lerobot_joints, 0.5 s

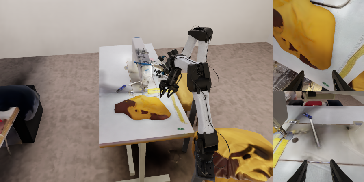R joints -31 95 18 36 -48 -31, 325 -357 52, 82 37 -43, 41 -91 -1, 48. L joints -64 128 112 -78 -19 -9, 235 -43 98, 28 20 -94, -78 -52 -34, 56. Camera 210 951 885, 16 -78 -61, -98 -20 0
{"right_j1.pos": -31.0, "right_j2.pos": 94.6, "right_j3.pos": 18.5, "right_j4.pos": 36.4, "right_j5.pos": -48.2, "right_j6.pos": -31.4, "right_grip.pos": 51, "left_j1.pos": -64.0, "left_j2.pos": 127.9, "left_j3.pos": 112.1, "left_j4.pos": -78.0, "left_j5.pos": -19.4, "left_j6.pos": -8.7, "left_grip.pos": 59}

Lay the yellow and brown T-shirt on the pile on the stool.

{"right_j1.pos": -23.7, "right_j2.pos": 110.2, "right_j3.pos": 25.6, "right_j4.pos": 47.4, "right_j5.pos": -45.3, "right_j6.pos": -27.9, "right_grip.pos": 51, "left_j1.pos": -63.4, "left_j2.pos": 130.0, "left_j3.pos": 108.1, "left_j4.pos": -71.6, "left_j5.pos": -19.1, "left_j6.pos": -9.0, "left_grip.pos": 58}
